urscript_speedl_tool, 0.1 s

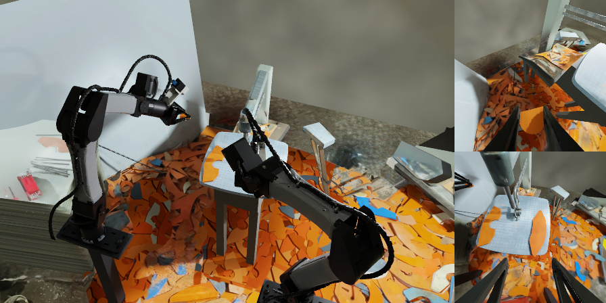R 86 885 814, 13 65 75, 99 -2 -15, 65. L -141 970 1161, 73 55 41, 52 -6 -85, 35. Camera 1003, 0 70 71, 100 -1 0

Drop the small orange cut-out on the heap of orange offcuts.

speedl(in_tool([-0.001, -0.083, 0.043, 0.05, 0.12, 0.01]), a=5) # right
rq_move(80) # right
speedl(in_tool([-0.021, -0.095, -0.022, -0.02, -0.02, 0.01]), a=5) # left
rq_move(173) # left
